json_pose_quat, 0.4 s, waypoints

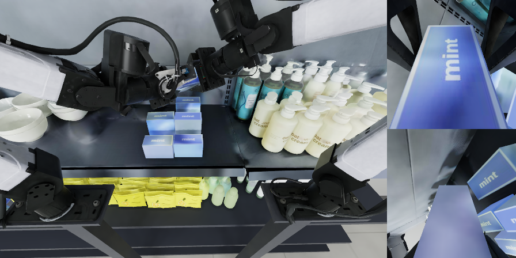R 283 -2 205, 52 61 -59, -51 -33 -79, 55. L 272 50 192, 82 -47 -33, -51 -33 -80, 39. Camera -165 3 404, 75 -2 -66, -2 -100 1
{"right": {"position": [0.283, -0.002, 0.205], "rotation": [0.436, -0.807, 0.380, -0.120], "gripper": 0.055}, "left": {"position": [0.272, 0.050, 0.192], "rotation": [0.138, -0.589, 0.562, -0.564], "gripper": 0.039}}

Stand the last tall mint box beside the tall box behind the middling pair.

{"right": {"position": [0.281, 0.000, 0.204], "rotation": [0.433, -0.811, 0.376, -0.113], "gripper": 0.072}, "left": {"position": [0.273, 0.048, 0.196], "rotation": [0.137, -0.592, 0.554, -0.569], "gripper": 0.035}}
